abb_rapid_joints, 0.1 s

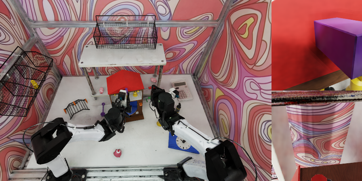R joints 27 72 40 23 15 91, 389 -163 262, 97 18 -14, -13 -3 -99, 14. L joints -55 100 48 55 -41 6, 358 -6 240, 98 -21 3, -21 -98 -6, 22. Camera -123 -58 873, 63 -1 -78, -2 -100 -1
T_ROB_R: MoveAbsJ [27.0,72.3,40.0,23.5,15.4,91.5], vmax, fine, tool0;
T_ROB_R: g_MoveTo 13.9;
T_ROB_L: MoveAbsJ [-54.8,99.6,47.8,55.1,-41.3,5.6], vmax, fine, tool0;
T_ROB_L: g_MoveTo 22.5;

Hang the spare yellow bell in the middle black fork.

T_ROB_R: MoveAbsJ [26.8,72.0,40.0,23.3,15.7,91.3], vmax, fine, tool0;
T_ROB_R: g_MoveTo 11.1;
T_ROB_L: MoveAbsJ [-55.0,99.9,47.9,55.4,-42.2,5.6], vmax, fine, tool0;
T_ROB_L: g_MoveTo 37.5;
